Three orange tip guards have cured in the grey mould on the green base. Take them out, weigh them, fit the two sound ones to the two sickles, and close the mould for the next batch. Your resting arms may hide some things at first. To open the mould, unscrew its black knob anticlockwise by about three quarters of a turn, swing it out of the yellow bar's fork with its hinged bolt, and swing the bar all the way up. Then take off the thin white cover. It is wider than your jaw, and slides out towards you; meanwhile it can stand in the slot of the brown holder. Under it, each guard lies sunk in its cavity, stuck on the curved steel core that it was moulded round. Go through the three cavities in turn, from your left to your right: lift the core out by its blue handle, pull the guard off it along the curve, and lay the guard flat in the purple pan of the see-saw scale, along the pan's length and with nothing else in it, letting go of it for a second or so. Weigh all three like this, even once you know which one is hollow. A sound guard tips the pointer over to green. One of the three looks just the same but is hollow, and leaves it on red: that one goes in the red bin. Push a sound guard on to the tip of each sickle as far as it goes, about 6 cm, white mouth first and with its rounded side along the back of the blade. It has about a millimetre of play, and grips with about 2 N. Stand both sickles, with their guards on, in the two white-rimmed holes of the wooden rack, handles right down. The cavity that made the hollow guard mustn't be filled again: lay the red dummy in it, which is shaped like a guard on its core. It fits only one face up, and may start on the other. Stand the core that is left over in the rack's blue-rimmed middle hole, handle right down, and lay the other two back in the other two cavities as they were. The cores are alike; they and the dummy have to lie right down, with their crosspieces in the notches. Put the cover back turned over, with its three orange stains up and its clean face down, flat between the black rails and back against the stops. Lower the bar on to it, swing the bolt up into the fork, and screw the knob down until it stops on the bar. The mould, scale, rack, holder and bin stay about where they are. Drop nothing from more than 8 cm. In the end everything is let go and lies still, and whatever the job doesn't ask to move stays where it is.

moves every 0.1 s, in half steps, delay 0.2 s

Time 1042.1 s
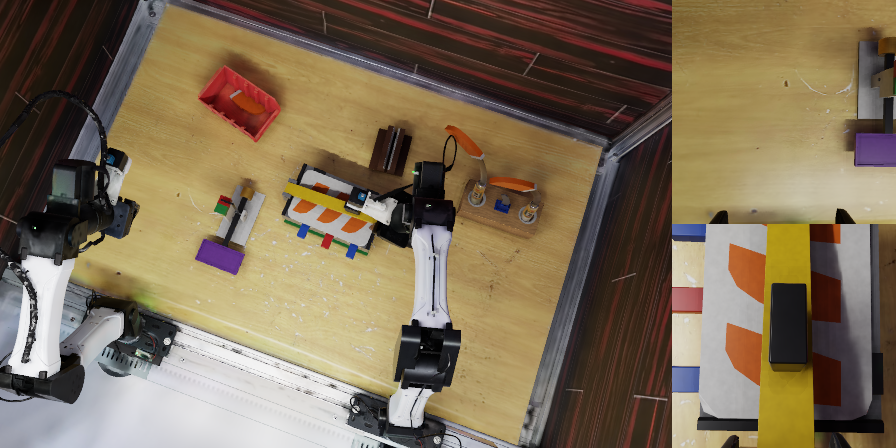C578 R515833325455588519537499593042 L394802327514591539594500465049

R531548486489502481500
R531546486492502482500
R531546486489502481500
R529546487489502481500
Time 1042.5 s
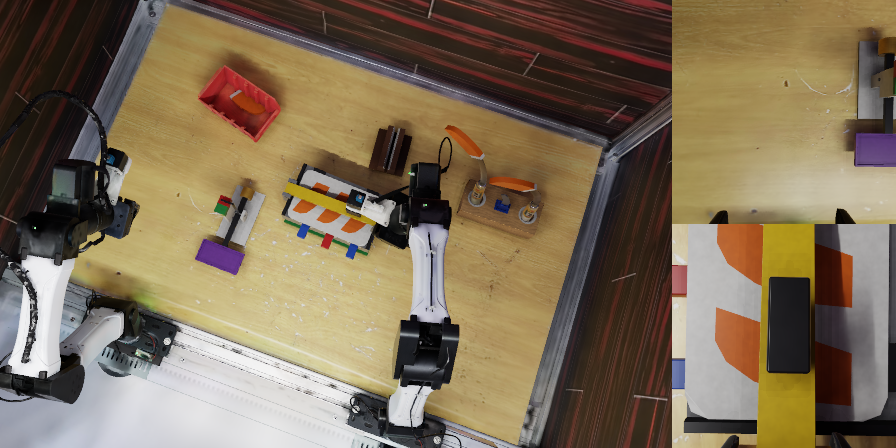C578 R516837325459590517537500593042 L394802327514591539594500465049

R529544487489502481500
R529538487493502484500
R529534487492502486500
R527530488492502486500
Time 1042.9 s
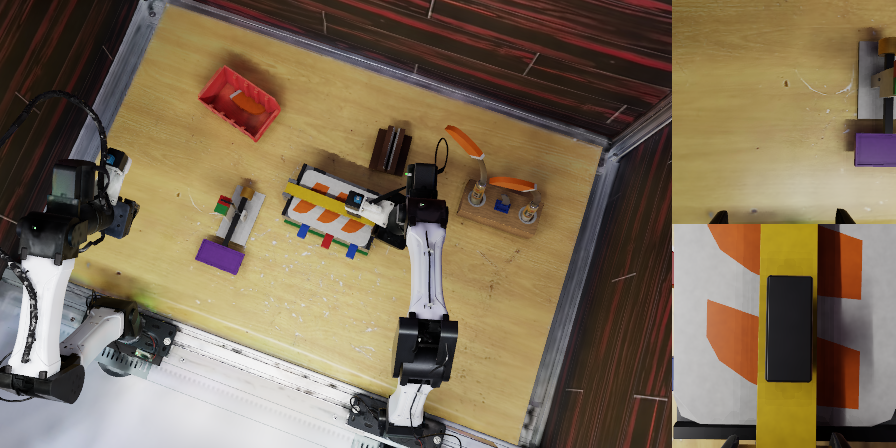C578 R516840325462591515537500593042 L394802327514591539594500465049

R527524488492502488500
R527524488492502488500
R527522488492502488500
R527522488492502488500
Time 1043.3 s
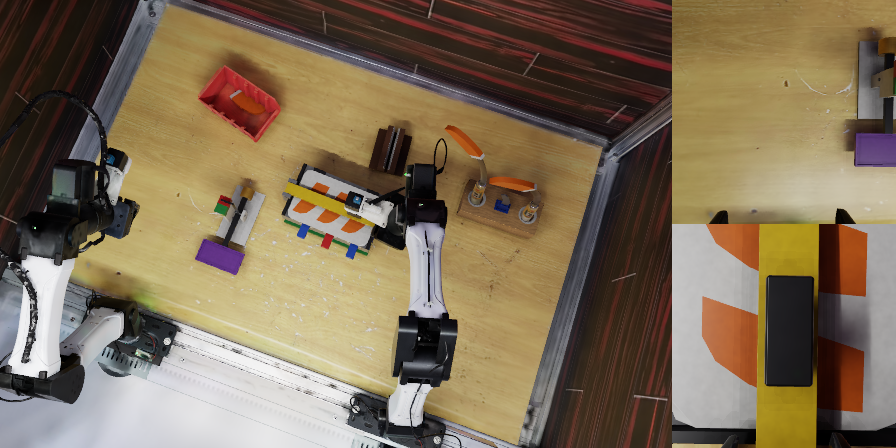C578 R516841325463592515537500593042 L394802327514591539594500465049

R527522488492502488500
R527522488492502488528
R527522488494502487528
R518518487495502494517
R502510486
R492504486495498504500
